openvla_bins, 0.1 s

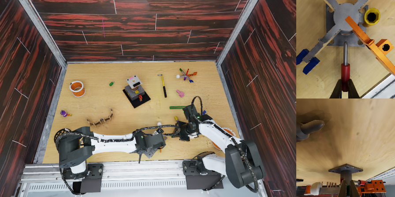R 141 207 912, -52 44 73, 2 86 -51, 6. L 6 263 884, 17 31 94, 72 61 -33, 12. Camera 936, 1 -50 -86

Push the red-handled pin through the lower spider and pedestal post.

128 127 128 129 128 128 0 128 128 128 128 128 128 0
